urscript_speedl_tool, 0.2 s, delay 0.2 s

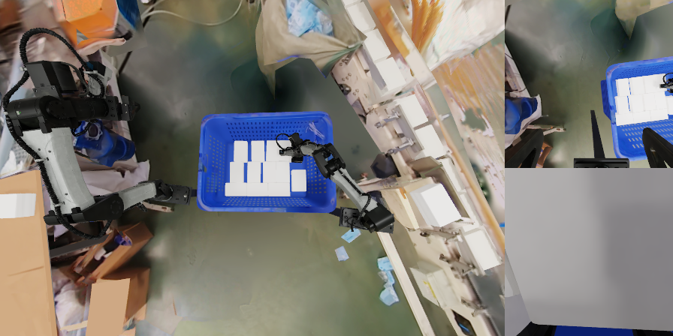R 194 1324 235, -7 100 -5, 7 6 100, 64. L -447 580 272, 7 89 46, 99 -2 -13, 94. Camera 1757, -6 99 12, 100 6 0

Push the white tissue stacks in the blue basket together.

speedl(in_tool([-0.036, -0.021, 0.009, 0.05, -0.09, 0.04]), a=5) # right
rq_move(82) # right
speedl(in_tool([0.000, 0.000, 0.000, 0.00, 0.00, 0.00]), a=5) # left
rq_move(0) # left
